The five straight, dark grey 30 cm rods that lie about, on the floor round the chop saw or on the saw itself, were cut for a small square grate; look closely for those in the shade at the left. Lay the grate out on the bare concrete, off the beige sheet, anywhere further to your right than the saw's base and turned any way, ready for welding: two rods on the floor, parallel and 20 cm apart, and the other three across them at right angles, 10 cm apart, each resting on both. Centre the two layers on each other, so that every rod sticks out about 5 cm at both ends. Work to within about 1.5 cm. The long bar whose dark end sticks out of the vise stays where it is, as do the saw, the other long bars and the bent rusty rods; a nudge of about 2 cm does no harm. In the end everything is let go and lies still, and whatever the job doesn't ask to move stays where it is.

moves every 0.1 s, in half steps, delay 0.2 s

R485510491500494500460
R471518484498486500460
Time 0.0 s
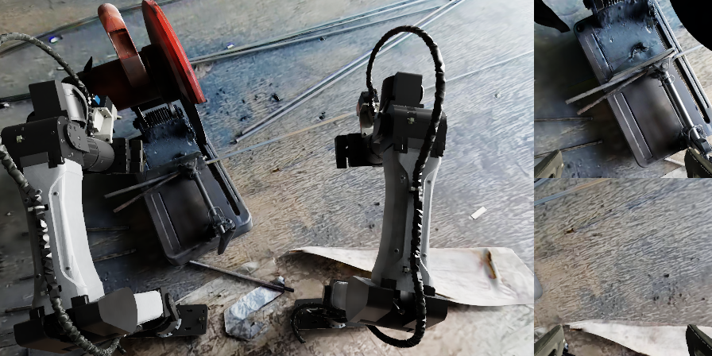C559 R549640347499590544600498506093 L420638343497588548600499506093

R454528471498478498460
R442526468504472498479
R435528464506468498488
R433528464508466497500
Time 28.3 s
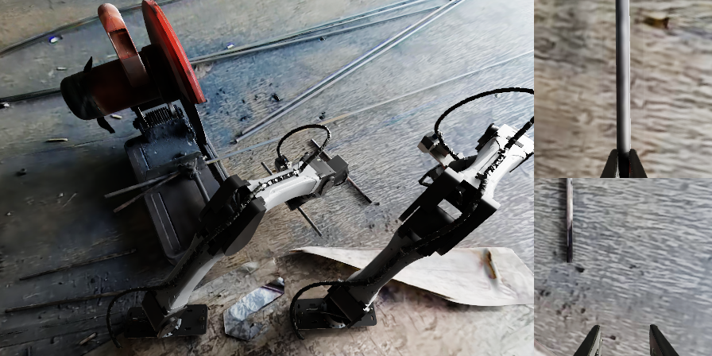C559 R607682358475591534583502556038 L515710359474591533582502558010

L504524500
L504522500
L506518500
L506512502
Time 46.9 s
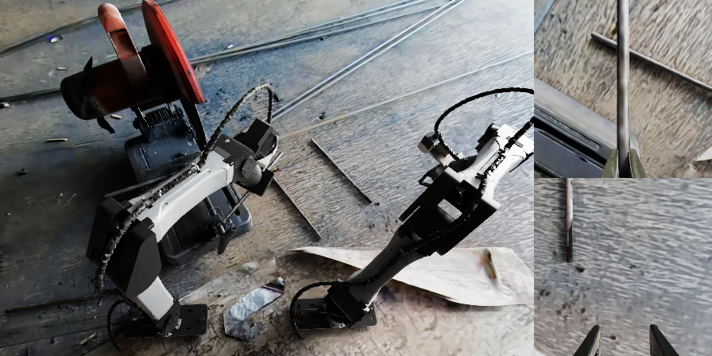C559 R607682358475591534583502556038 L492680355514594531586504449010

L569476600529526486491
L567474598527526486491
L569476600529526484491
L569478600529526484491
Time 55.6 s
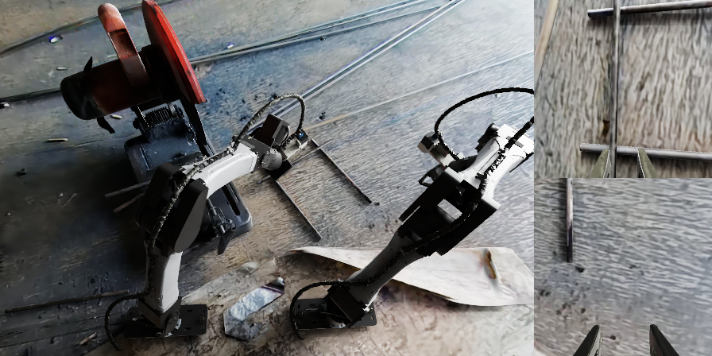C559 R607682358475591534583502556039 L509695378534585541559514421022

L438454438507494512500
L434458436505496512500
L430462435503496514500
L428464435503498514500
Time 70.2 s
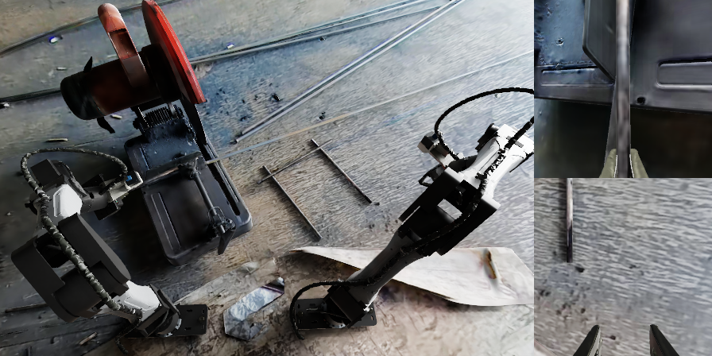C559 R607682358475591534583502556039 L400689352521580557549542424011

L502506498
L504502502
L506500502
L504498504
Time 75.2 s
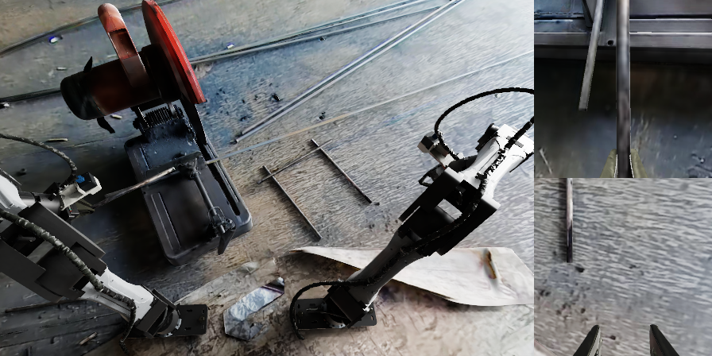C559 R607682358475591534583502556039 L388677333534587536556512418011

L602476489499498488491
L602478497501496488491
L602478501503496490491
L603478505505494490491
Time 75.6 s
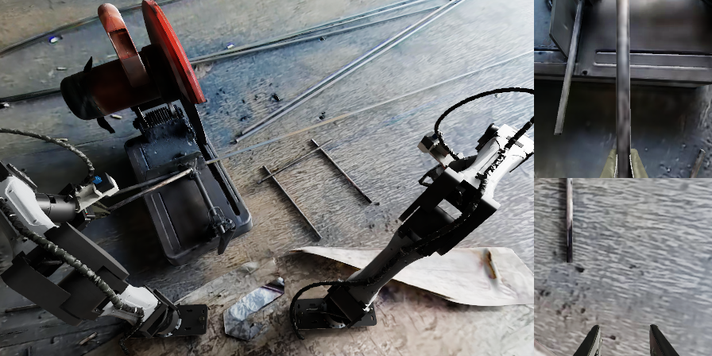C559 R607682358475591534583502556039 L403671328536587533555510417011

L601480507505492492491
L597482512505492492491
L594482520506492494491
L588482526508492495491
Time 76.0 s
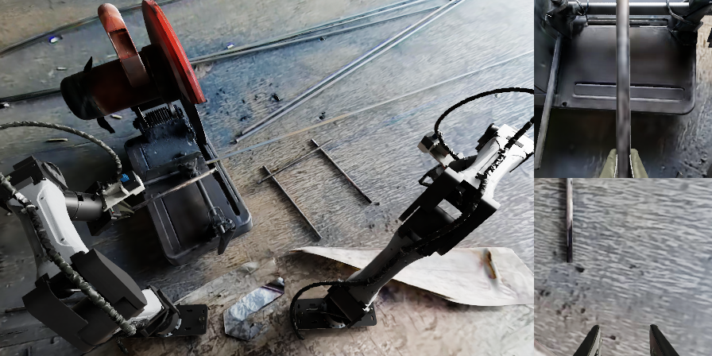C559 R607682358475591534583502556039 L419668328538587531553507416011

L584484530508490495491
L582490535508488497491
L579494539506488500491
L575498541506486504491
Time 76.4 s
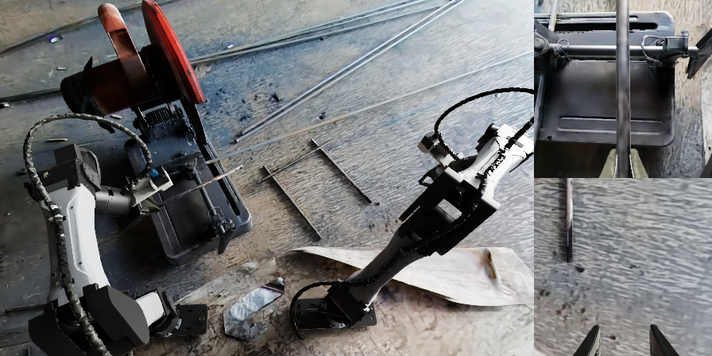C559 R607682358475591534583502556039 L435666329540587530552505415011

L571498545510484503491
L569498550512484505491
L568496552514482503491
L570494555518482503491
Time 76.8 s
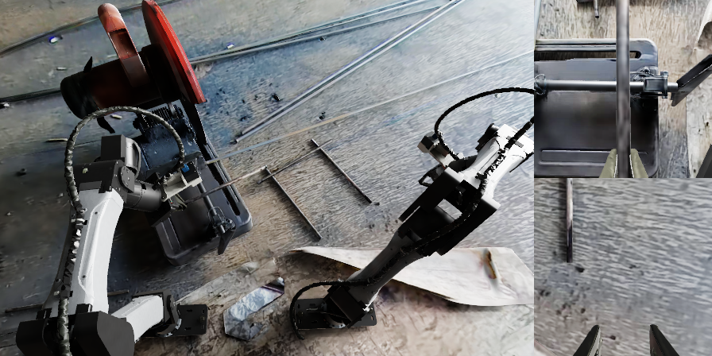C559 R607682358475591534583502556039 L450667331541588525550501414011

L574494557518482501491
L576496559518482499491
L578498563518482497491
L581496567520482497491
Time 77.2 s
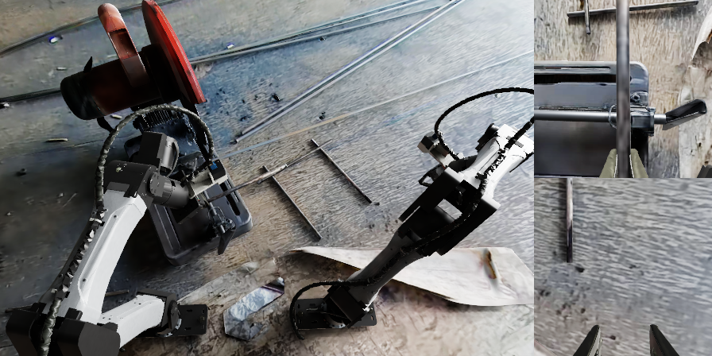C559 R607682358475591534583502556039 L463668333538589525551502414011

L583492569524482494491
L587490574526484492491
L590486580527484490491
L592482584529486488491
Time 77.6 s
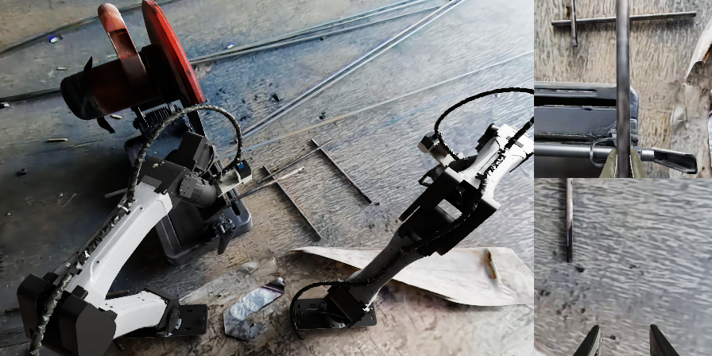C559 R607682358475591534583502556039 L475672334536591522553500415011

L594482590529488486491
L594484592529488482491
L594486594529490482491
L594490592527492482491
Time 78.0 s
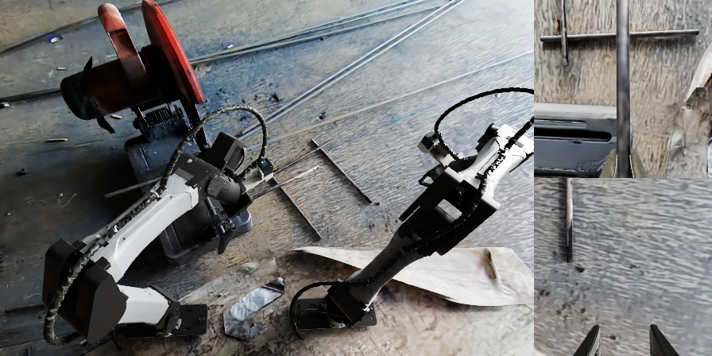C559 R607682358475591534583502556039 L487677339534592521554499416011

L596490594527494482491
L596490594527494480491
L594494592527494480491
L594496588527496480491
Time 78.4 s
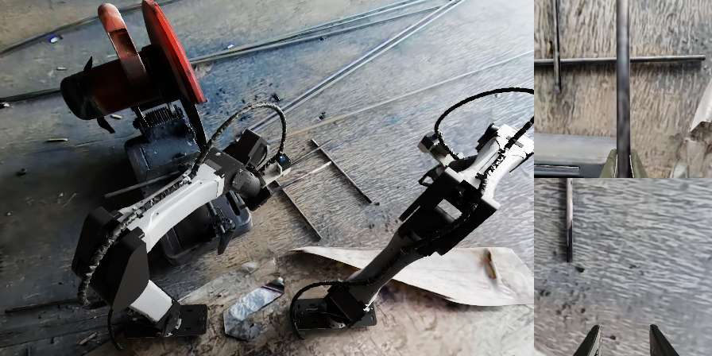C559 R607682358475591534583502556039 L498683346535591520555497417011

L592496584525496480491
L575484575527496480491
L569480568525496482491
L562476562525496482491
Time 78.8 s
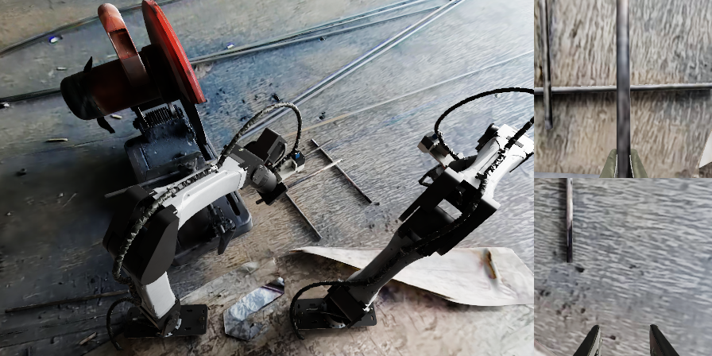C559 R607682358475591534583502556039 L507690352536591519555496417011

L564478562525496482491
L560480556525496482491
L554480553523496484491
L550474553525496484491
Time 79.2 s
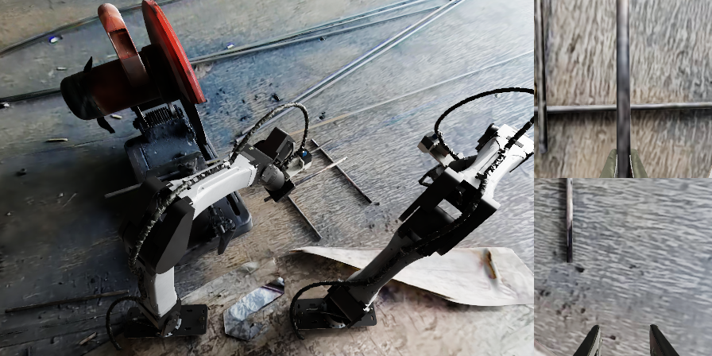C559 R607682358475591534583502556039 L512694356537591520556495417011

L550470555525498484491
L548470553525498484491
L547472551525498484491
L547472549525498484491
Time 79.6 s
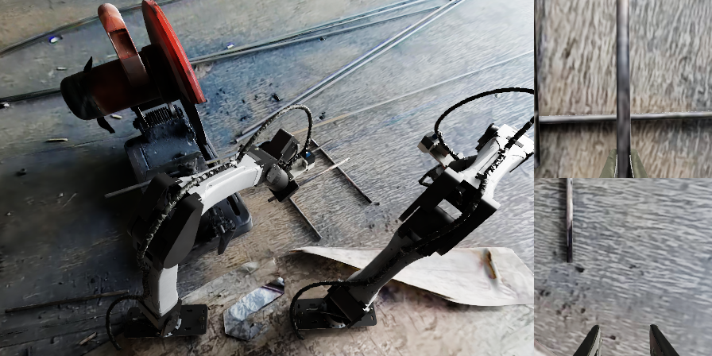C559 R607682358475591534583502556039 L515696357537591519556494417011

L543468545525496484491
L539464546525496484491
L537460546525496484491
L535460546525498484491
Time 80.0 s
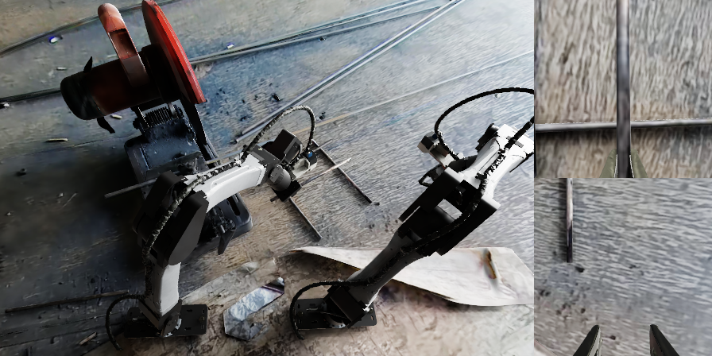C559 R607682358475591534583502556039 L516698358537591519556494417011

L535462544525498484491
L535462544525498486491
L531464542523498486491
L526468536519498489491
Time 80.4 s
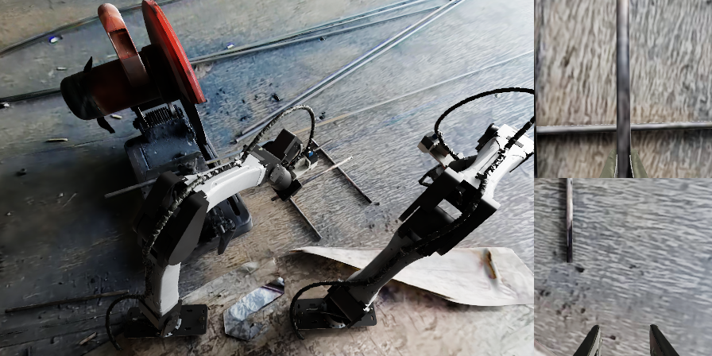C559 R607682358475591534583502556039 L517697359538590520556495417011

L520476529515498489491
L513484519512498493491
L509490511508498495491
L504496506
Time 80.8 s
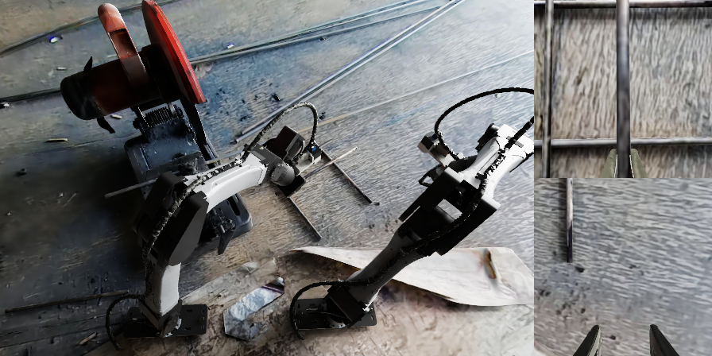C559 R607682358475591534583502556039 L520694362541587527557499418011

hold
hold
L498502496
L498502494
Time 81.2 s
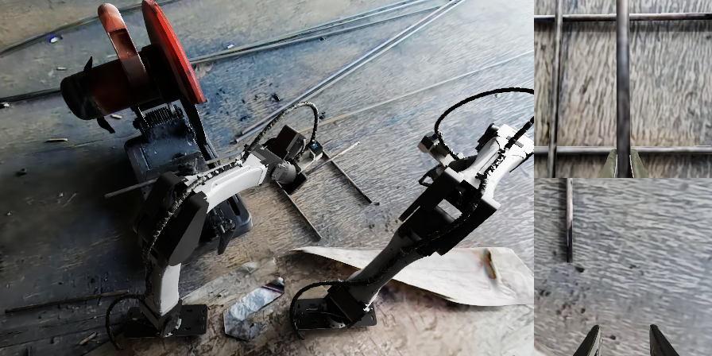C559 R607682358475591534583502556039 L521693364543585530557500418011

L498502494
L496502496
L496502496
L496502496
L496502496
L496502496
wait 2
L500496500
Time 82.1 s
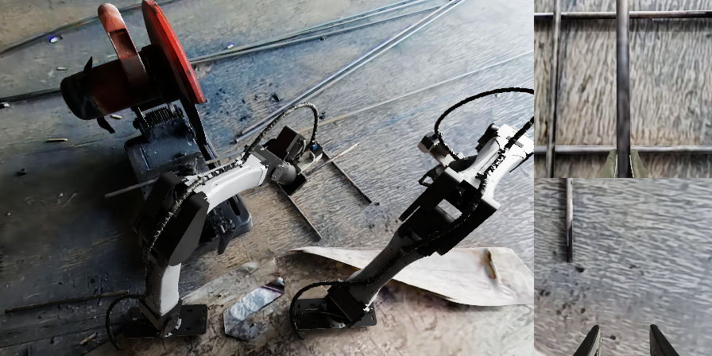C559 R607682358475591534583502556039 L521693364542586530557500418011

L500496500
L500518498
L500542496500502498491
L500562496
L504562500
L510548505
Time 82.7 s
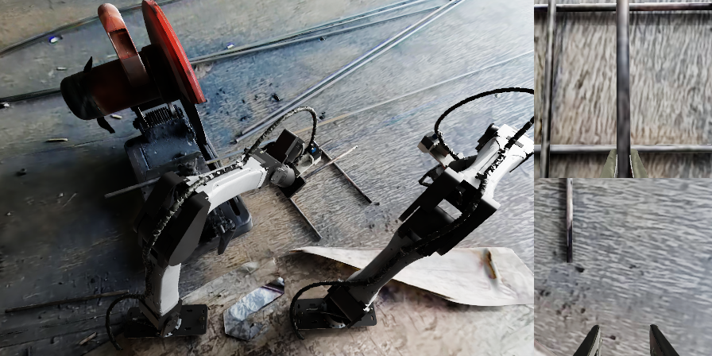C559 R607682358475591534583502556039 L520697362542586529557500418011

L515546509
L513550507
L510552505
L508546501
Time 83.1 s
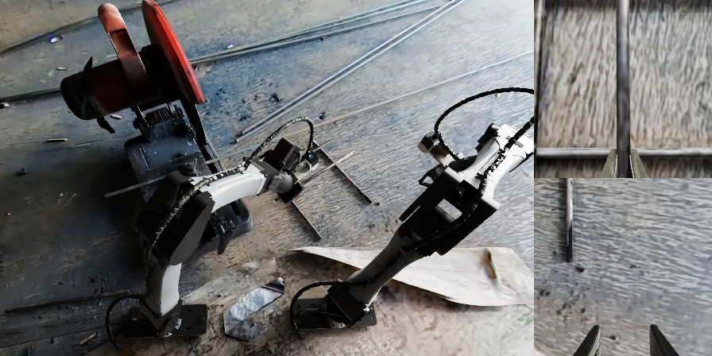C559 R607682358475591534583502556039 L520702362543585530557500418011

L506540502
L506538502
L506540502
L506540500
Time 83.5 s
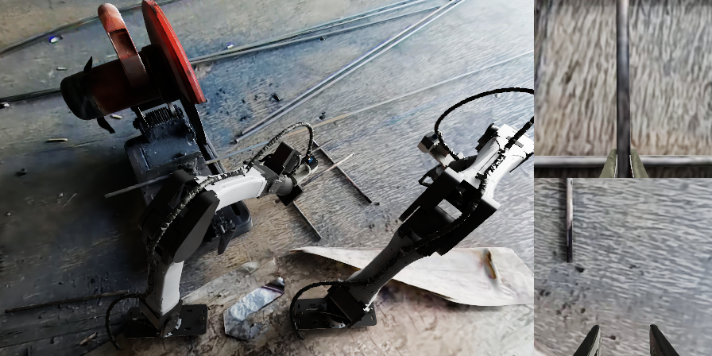C559 R607682358475591534583502556039 L520706362543585530557500418011

L504542500
L504542500
L504538500
L504534498
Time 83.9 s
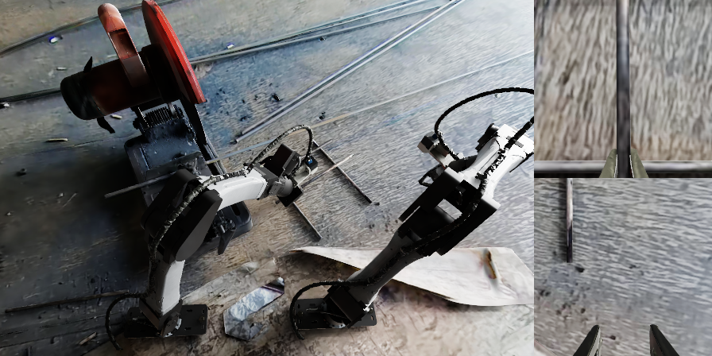C559 R607682358475591534583502556039 L520708363543585531557500418011

L504530498
L504528498
L504528498
L504528498
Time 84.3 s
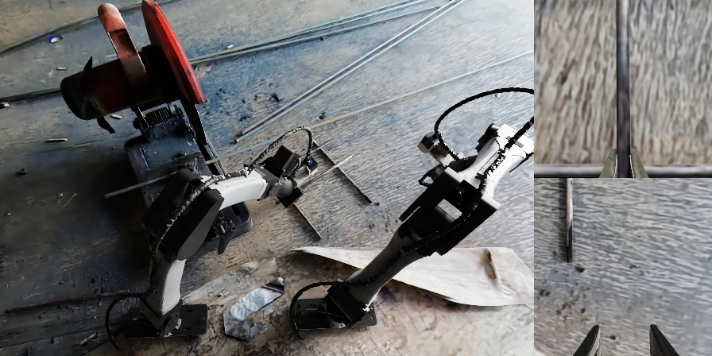C559 R607682358475591534583502556039 L520709363544585531557500418011

L502526496494502502491
L502514496
L504502498
L504494500
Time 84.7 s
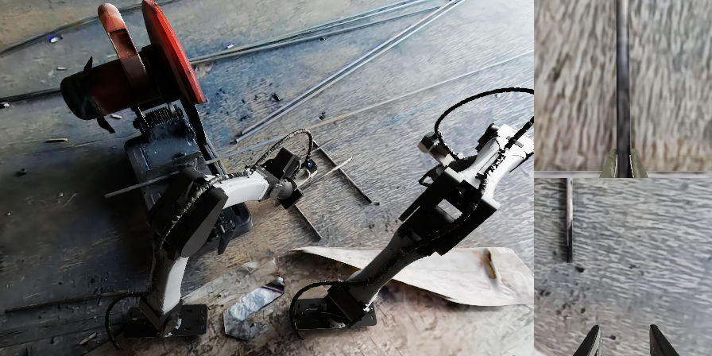C559 R607682358475591534583502556039 L520713363542586529557500418011

L504494500
L504494502
L502494502
L502494502
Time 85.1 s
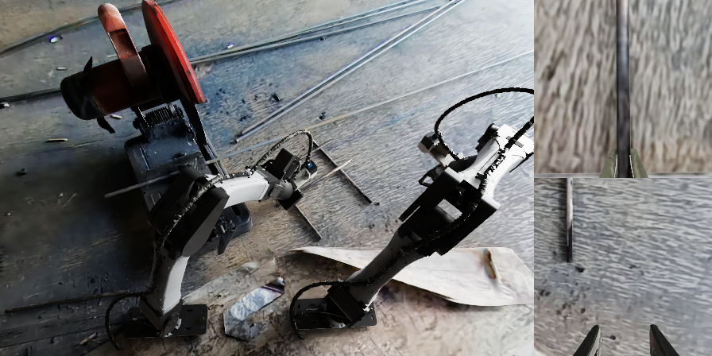C559 R607682358475591534583502556039 L520713362543586528557499418011

L502494502
L502494502
L502496502
hold
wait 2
